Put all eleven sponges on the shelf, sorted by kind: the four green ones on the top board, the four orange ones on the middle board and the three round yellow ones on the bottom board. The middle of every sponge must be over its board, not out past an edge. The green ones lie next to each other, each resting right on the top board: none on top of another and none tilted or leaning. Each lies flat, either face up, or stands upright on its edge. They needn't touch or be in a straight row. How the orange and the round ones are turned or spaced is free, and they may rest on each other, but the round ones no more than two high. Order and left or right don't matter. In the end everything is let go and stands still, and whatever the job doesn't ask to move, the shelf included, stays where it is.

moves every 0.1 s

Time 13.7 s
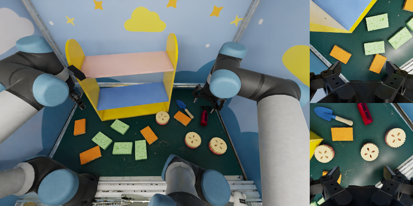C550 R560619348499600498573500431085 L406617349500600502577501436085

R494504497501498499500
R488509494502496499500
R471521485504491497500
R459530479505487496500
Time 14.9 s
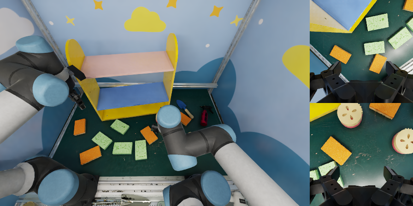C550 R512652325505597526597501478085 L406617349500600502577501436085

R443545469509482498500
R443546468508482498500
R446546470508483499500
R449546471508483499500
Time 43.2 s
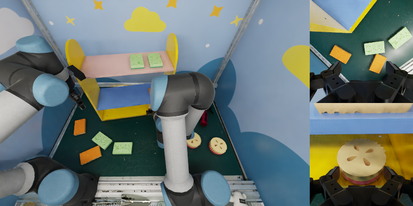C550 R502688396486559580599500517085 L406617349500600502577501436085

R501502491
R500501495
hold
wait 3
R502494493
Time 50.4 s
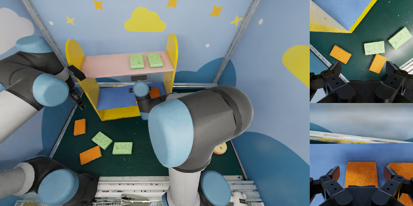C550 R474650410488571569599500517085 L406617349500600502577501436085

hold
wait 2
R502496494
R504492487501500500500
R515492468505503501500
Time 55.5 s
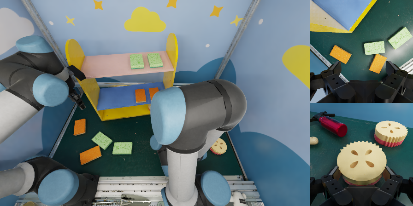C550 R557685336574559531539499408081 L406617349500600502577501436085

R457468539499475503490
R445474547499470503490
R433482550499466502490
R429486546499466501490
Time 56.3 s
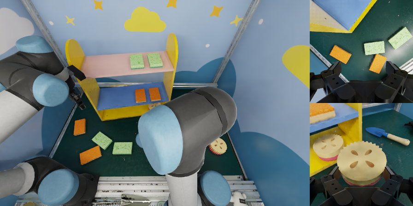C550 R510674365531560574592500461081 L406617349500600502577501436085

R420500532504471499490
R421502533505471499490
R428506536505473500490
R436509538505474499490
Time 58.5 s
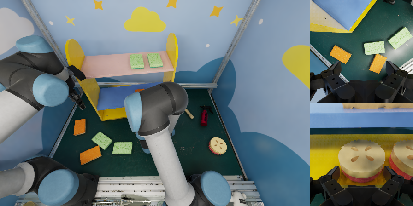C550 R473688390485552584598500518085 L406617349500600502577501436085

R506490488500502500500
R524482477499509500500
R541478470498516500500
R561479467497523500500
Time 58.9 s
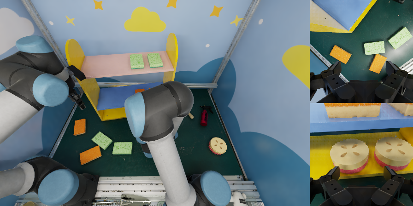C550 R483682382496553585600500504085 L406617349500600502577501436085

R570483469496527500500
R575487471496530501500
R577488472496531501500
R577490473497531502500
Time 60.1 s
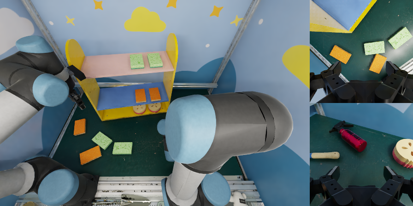C550 R566674349570564531541500409085 L406617349500600502577501436085

R571500460501534499500
R566505456501534497500
R562507453501534496500
R548512458500529496500
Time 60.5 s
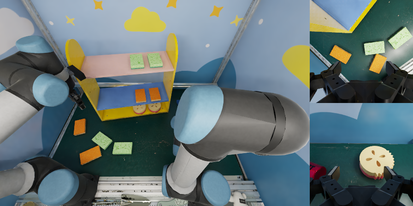C550 R589676334579561500499500400085 L406617349500600502577501436085

R537516464500523496500
R520517479499513498500
R511514488500507499500
R502508498
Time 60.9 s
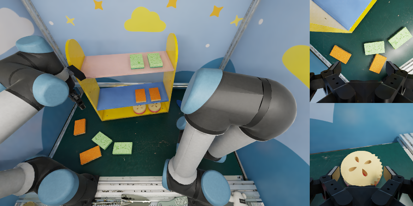C550 R597682326579559486483500401085 L406617349500600502577501436085

R501503499
hold
hold
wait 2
R500506500
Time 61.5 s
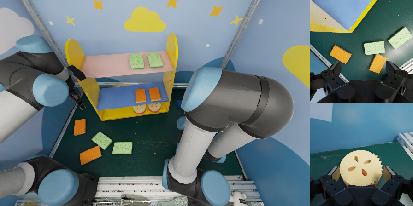C550 R597682326579559486482500402085 L406617349500600502577501436085

R501513500
R501517500
R500515500
R499512500
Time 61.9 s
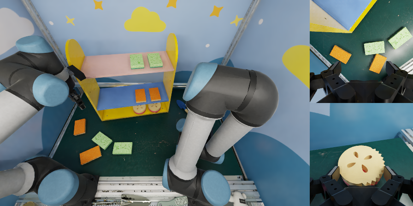C550 R597687326579559486482500402085 L406617349500600502577501436085

R500511500
R500509500
R500508500
R500506501
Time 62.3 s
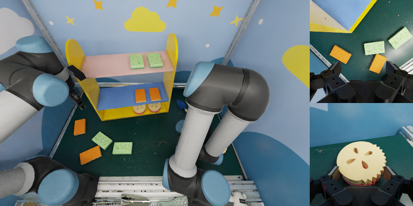C550 R597690326579559486482500402085 L406617349500600502577501436085

R500505501
R500502501500500500460
R500500501500500500460
R500499501500500500460
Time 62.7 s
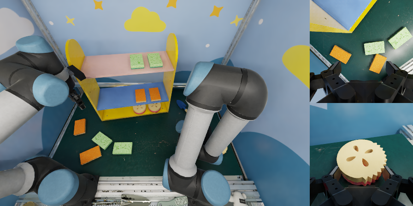C550 R597691326579559486482500402080 L406617349500600502577501436085

R500500501500499500460
R500500501500499500460
R500500501500500500460
hold
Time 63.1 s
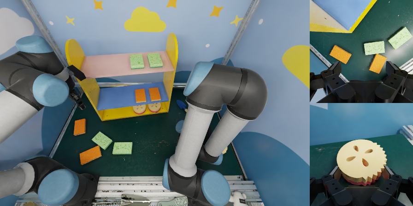C550 R597691326579559486482500402080 L406617349500600502577501436085

hold
hold
R499493501
R498487502500498500490
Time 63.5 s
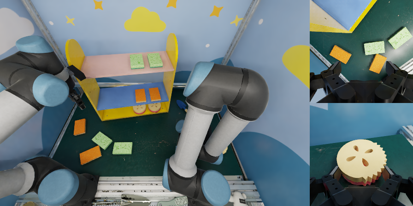C550 R597690326579559486483500402080 L406617349500600502577501436085

R487476514500492502490
R476470525500486505490
R455471539501478507490
R443477545501473509490
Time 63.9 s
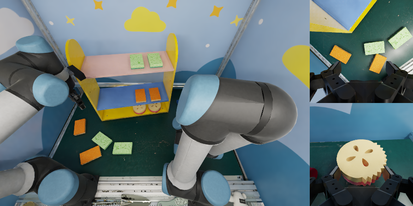C550 R586680336577564501502500400080 L406617349500600502577501436085

R430485544500470507490
R426488538499471506490
R421493528499473503490
R419494522499474503490
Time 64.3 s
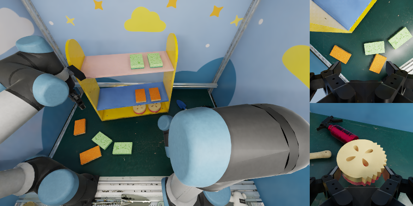C550 R559677349567569527538500407080 L406617349500600502577501436085

R417496516500475501490
R417497514500476500490
R416499511501477499490
R416499510501477499490
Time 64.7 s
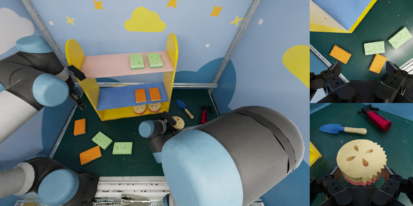C550 R529676354556569546564500423080 L406617349500600502577501436085

R416500508501477499490
R416501508501477499490
R416502508501477499490
R416502509502476499490
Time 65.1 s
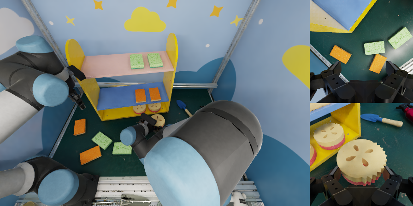C550 R498676357540568561583500445080 L406617349500600502577501436085

R416503511502475499490
R416504513503474499490
R417505518503473498490
R418506521503472498490
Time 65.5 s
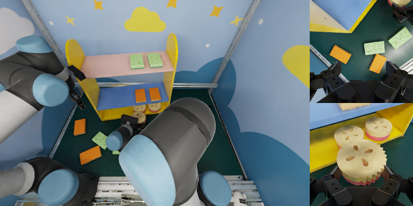C550 R468677362519565574597500475080 L406617349500600502577501436085

R428509531503473499490
R438511538504474500490
R458513544504478500490
R472513545504481500490
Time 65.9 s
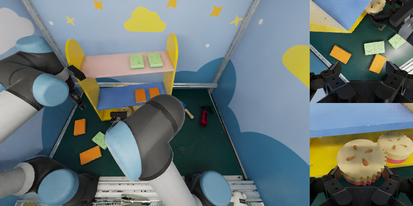C550 R447681376495561579600500507080 L406617349500600502577501436085

R486515538503488500490
R492516532502491500490
R497514518501496500490
R499511512
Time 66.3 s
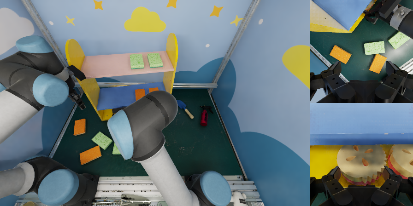C550 R444686386486559580598500517080 L406617349500600502577501436085

R499507504500500500514
R500504503500500500506
R501504499500500500506
R501505497
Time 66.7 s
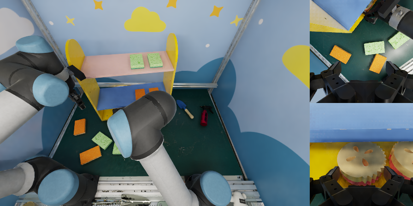C550 R444687386486558580598500517085 L406617349500600502577501436085

R502506492
R502504488
R502503490
R501502495
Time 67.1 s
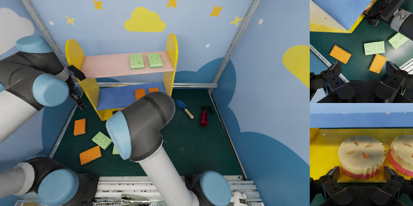C550 R444688383486559580598500517085 L406617349500600502577501436085

hold
hold
R503495494
R506489488
R521475480497501499500 L505504499500495499500
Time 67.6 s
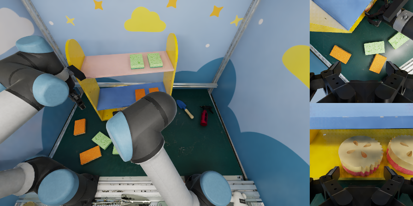C550 R446686380486559580598500517085 L406617349500600502577501436085

R535465476494502499500 L509507499500490499500
R554457478491503499500 L526510505498478500500
R562458483490503499500 L539509511497469502500
R569459488489503498500 L554509515496460502500
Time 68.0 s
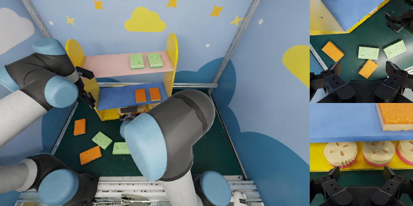C550 R465672373490568573599500514085 L416620352499600499592500461085

R569460489489503498500 L559507515497457501500
R570461491489503499500 L558512507501456500500
R570462492488503499500 L554517499505456500500
R571463492488504499500 L547527490508456501500
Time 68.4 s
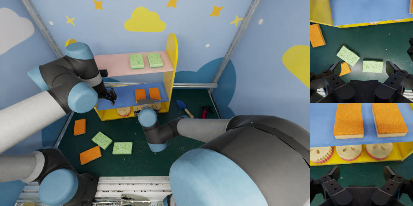C550 R490658370494578562599500510085 L436625353499600501599501516085

R571463492488504499500 L543533487508457502500
R571464492489504499500 L536541481509458504500
R571464493488503499500 L531544478509459505500
R571463493488503499500 L526549472509459507500
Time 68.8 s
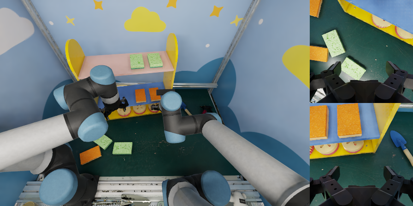C550 R516645367497587550600500506085 L449640346491599510577500564085

R571462494489503500500 L523551469508460508500
R569462494490504500500 L519555465508460510500
R568463494490504500500 L517557463507461512500
R557468494491503500500 L514559462505462513500
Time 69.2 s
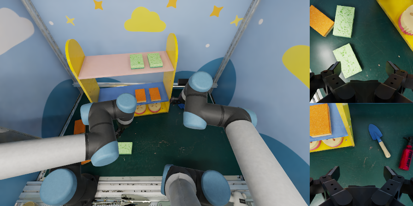C550 R541633364499593537600500501085 L456659334473596510535500593085

R548472494492502500500 L512559461504464514500
R530481496495501500500 L508553468502471511500
R521486497497501500500 L506546475501478509500
R508493499 L503532487500489504500
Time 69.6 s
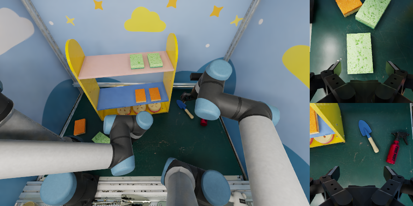C550 R552627362500595531600500500085 L459678323459591501501500600085

R504495499 L501523492500495503500
R500498500 L500511497
L499505498
hold
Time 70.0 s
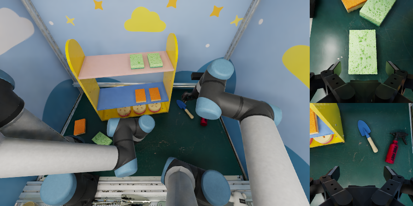C550 R552626362500595531600500500085 L459682322457590500499500600085

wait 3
L498509499
L495518499
L493526499
L493527499
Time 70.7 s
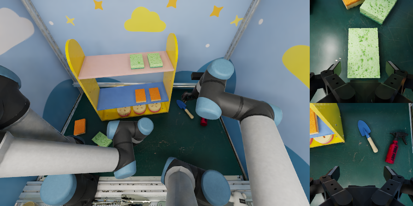C550 R552626362500595531600500500085 L458688322457590500499500600085

L495521500
L496515501
L498507501500500500460
L499504501500500500460
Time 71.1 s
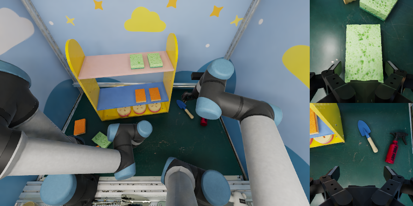C550 R552626362500595531600500500085 L457693322457591500499500600075

L499501500500500500460
L499500500500500500460
L499500500500500500460
L500500501500500500460
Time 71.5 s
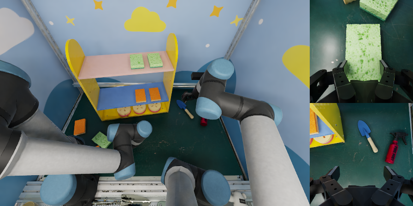C550 R552626362500595531600500500085 L457693322457591500499500600058

L500500501500500500460
L500492501
L500483501
L499460504500503501490
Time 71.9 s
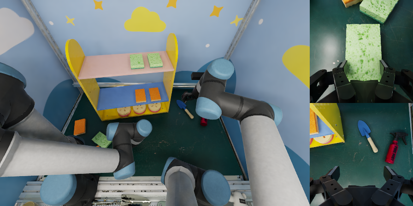C550 R552626362500595531600500500085 L456689322457590500499500600058

L498443507500505501490
L496427511500509502490
L494423513501511503490
L493421516501514504490
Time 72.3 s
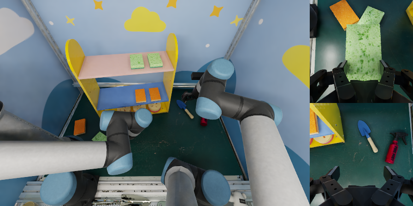C550 R552626362500595531600500500085 L454664325454588505511500599058

L492421517501514504490
L492422519501515504490
L491422520501515504490
L490422523501517503490
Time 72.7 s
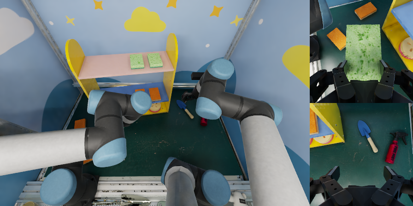C550 R552626362500595531600500500085 L451636332451586515530500596058

L489423524501517503490
L487424528502519502490
L486426530502519502490
L484429537501522501490
